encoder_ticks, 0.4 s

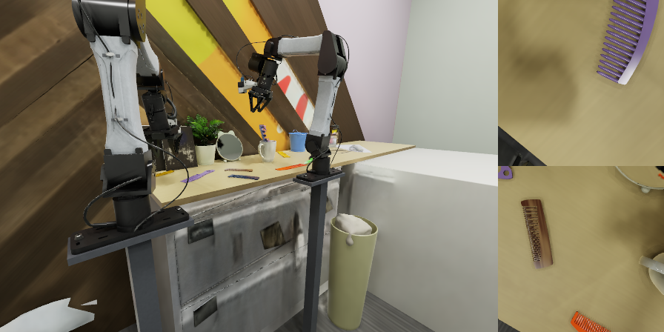R joints 9 82 90 -79 -6 -22, 290 -247 259, 31 15 -94, 52 -85 3, 90. L joints -26 91 67 -53 6 20, 283 149 110, 14 -20 -97, -73 -68 4, 65. Camera -448 375 230, 77 -60 -22, -62 -79 -1
2148,2980,3076,1148,1979,1799,90,1749,3088,2810,1440,2121,2273,65

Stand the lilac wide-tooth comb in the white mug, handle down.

2330,3104,3061,1211,1966,1638,84,1928,2926,2912,1266,2098,2204,82
